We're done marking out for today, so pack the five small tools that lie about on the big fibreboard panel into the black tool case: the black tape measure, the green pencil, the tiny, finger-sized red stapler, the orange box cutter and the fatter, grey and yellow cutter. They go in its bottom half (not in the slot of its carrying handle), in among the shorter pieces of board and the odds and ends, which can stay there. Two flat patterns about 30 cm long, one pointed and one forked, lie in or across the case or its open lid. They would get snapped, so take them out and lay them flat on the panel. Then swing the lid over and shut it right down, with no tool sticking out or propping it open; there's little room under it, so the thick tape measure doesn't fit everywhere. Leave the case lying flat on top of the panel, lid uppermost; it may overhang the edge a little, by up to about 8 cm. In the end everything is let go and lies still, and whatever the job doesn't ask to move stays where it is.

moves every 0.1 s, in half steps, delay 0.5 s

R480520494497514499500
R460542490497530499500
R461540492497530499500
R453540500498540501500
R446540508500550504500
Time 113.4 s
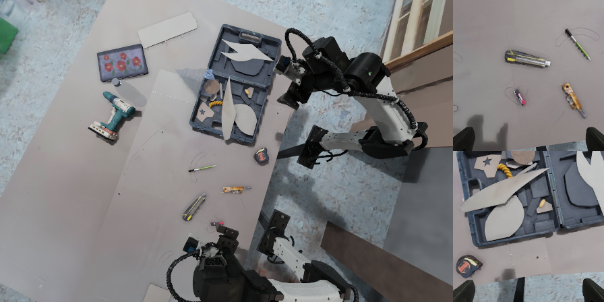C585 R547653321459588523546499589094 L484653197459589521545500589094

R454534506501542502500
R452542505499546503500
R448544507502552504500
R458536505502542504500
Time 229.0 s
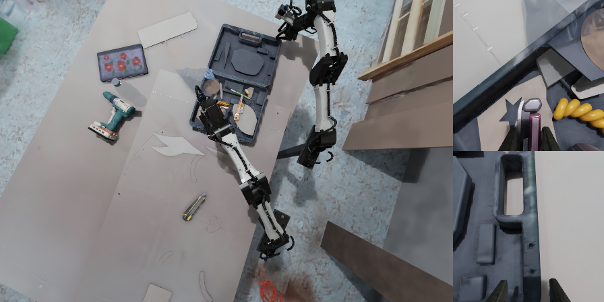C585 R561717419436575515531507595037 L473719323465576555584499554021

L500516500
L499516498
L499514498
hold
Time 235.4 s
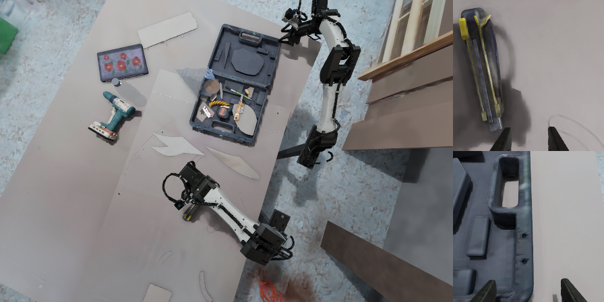C585 R565721420426564520530505595057 L460713225464590475434494575031

L523474451494484492500
L524472458494488492500
L526472466494490492500
L527472472495494494500
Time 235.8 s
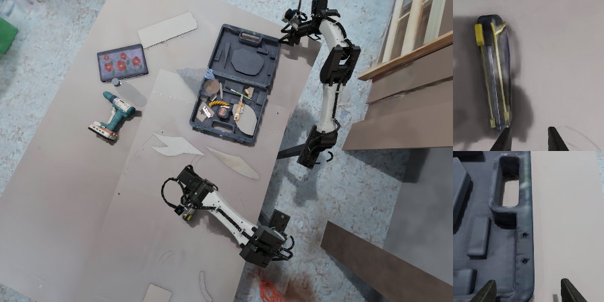C585 R565721420426564520530506595057 L460713221466590473429494570031

L526472475495494494500
L524472475493496494500
L524472475493496494500
L522476476493496494500
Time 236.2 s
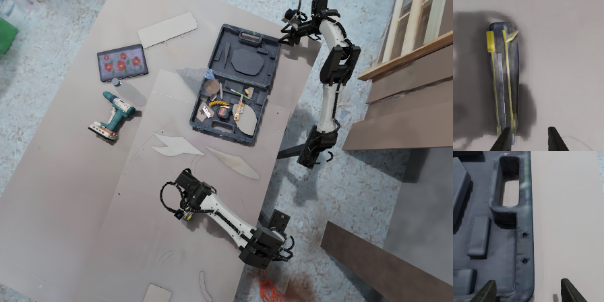C585 R565721420426564520530506595057 L459713218468590471425494566031

L519484480495496494500
L515494484494498496500
L508498489
L503500496
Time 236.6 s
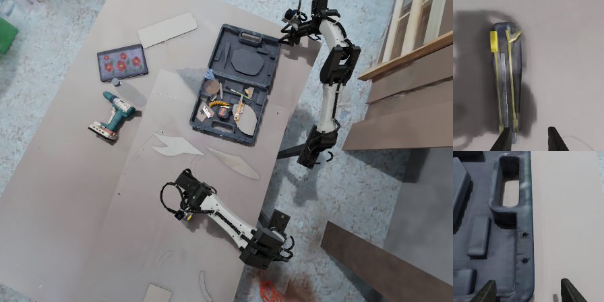C585 R565721420426564520530506595057 L460711217468590471425495566031

hold
hold
hold
hold
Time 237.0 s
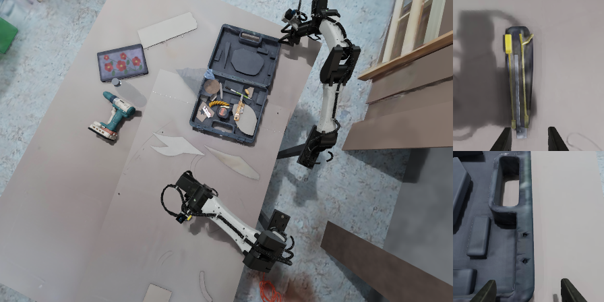C585 R565721420426564520530506595057 L463709215471591469424497565031

hold
hold
hold
hold
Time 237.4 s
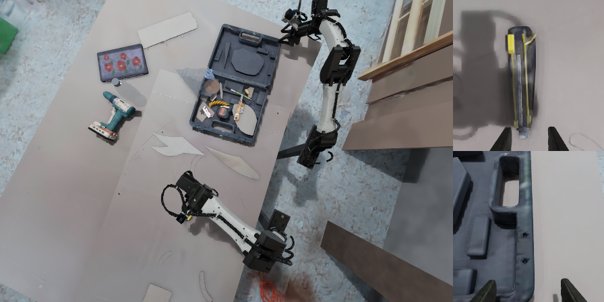C585 R565721420426564519530506595057 L463709214471590469424498565031

hold
L491526486502500499529
L484550475502500499529
L477564471503500501515
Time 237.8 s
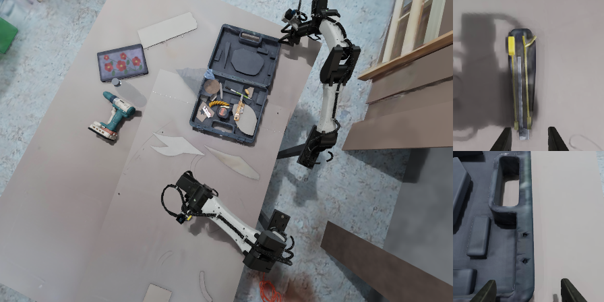C585 R565721420426564519530506595057 L463709214470590468424498565031

L470550483
L467546496504504505500
L467548500504506505500
L473554495503506501500
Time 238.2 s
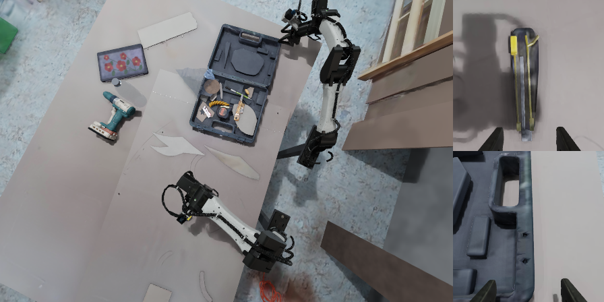C585 R565721420426564519530506595057 L464712212472590467423500564059

L476556491
L478554495
L482552500
L485550501
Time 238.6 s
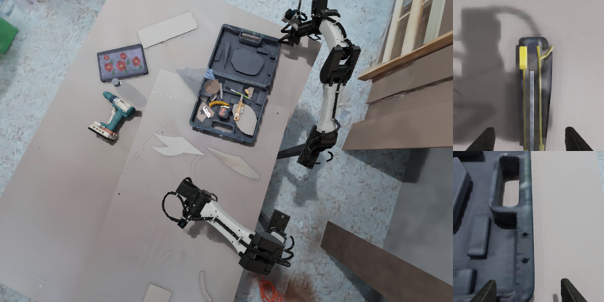C585 R565721420426564519530506595057 L461717208471590467422498563060

L487550500
L486550498
L486550498
L487544500
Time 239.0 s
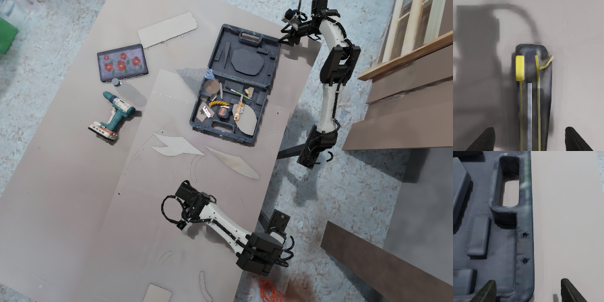C585 R565721420426564519530506595057 L460720206470590467422497562060

L490538502
L494536505
L494534505
L494534505500504496500
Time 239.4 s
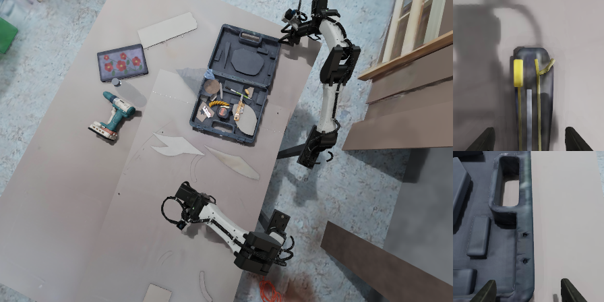C585 R565721420426564519530506595057 L459723204470590467422496563060

L494534505
L495530504
L497518504
L497506504
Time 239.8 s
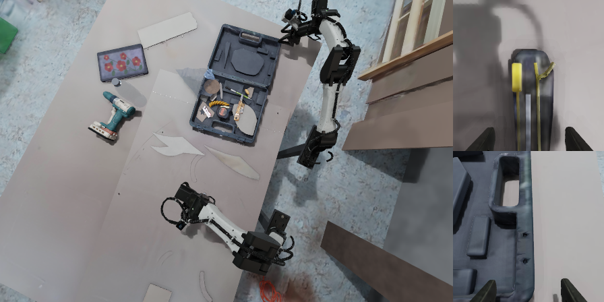C585 R565721420426564519530506595057 L458723204469589467422496563060

L499502503
hold
L502502504
hold
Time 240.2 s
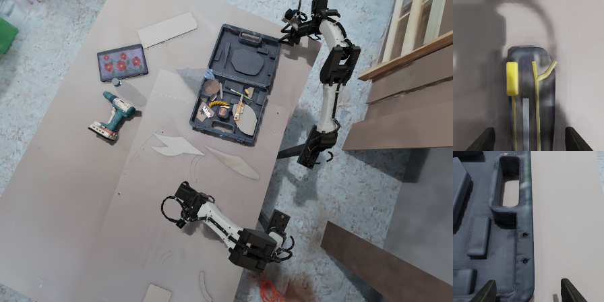C585 R565721420426564519530506595057 L457727204470590467423498564060

hold
hold
hold
hold
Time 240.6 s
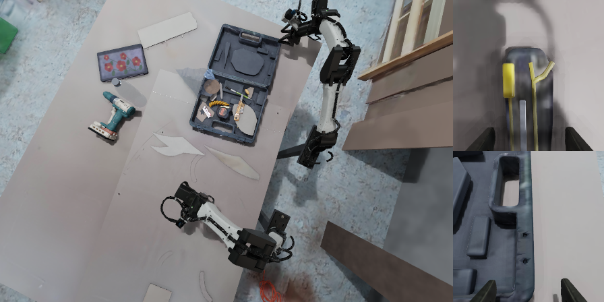C585 R565721420426564519530506595057 L457727205470590468423497564060

L500500500500500500460
L500498500500500500460
L500498500500500500460
L500498500500500500466
L500500500500500500466
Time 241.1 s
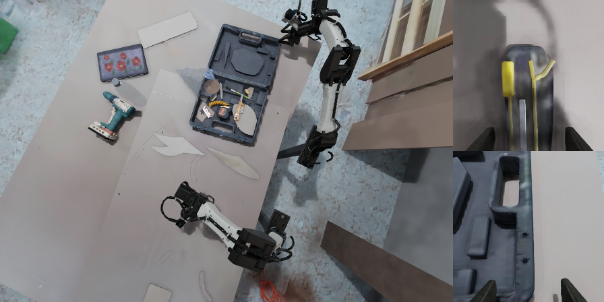C585 R565721420426564519530506595057 L457728205470590468423498564060

L500500500500500500466
hold
hold
hold
